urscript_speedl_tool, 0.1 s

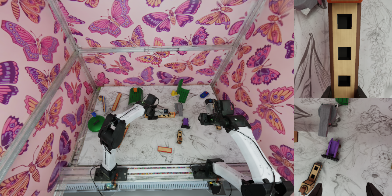R 348 676 377, -8 83 55, 99 3 11, 57. L 67 803 470, 47 85 22, -4 27 -96, 31. Camera 888, -1 78 62, 100 1 0

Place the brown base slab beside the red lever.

speedl(in_tool([0.000, 0.000, 0.000, 0.00, 0.00, 0.00]), a=5) # right
rq_move(100) # right
speedl(in_tool([-0.070, 0.037, 0.009, -0.27, -0.25, -0.18]), a=5) # left
rq_move(255) # left
